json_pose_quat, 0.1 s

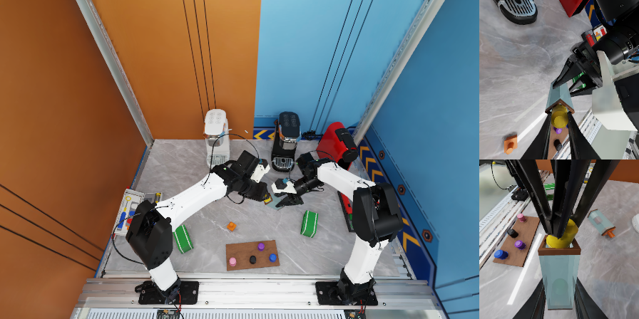R 299 -84 119, -19 76 -61, 97 25 1, 36. L 289 -29 179, 16 -61 -78, -54 -71 45, 24. Camera -123 59 877, 64 1 -76, 1 -100 0
{"right": {"position": [0.299, -0.084, 0.119], "rotation": [0.345, -0.549, -0.711, -0.271], "gripper": 0.036}, "left": {"position": [0.289, -0.029, 0.179], "rotation": [0.289, 0.912, -0.243, 0.163], "gripper": 0.024}}

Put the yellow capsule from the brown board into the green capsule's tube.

{"right": {"position": [0.299, -0.084, 0.120], "rotation": [0.346, -0.549, -0.711, -0.271], "gripper": 0.000}, "left": {"position": [0.292, -0.033, 0.181], "rotation": [0.291, 0.910, -0.243, 0.167], "gripper": 0.000}}
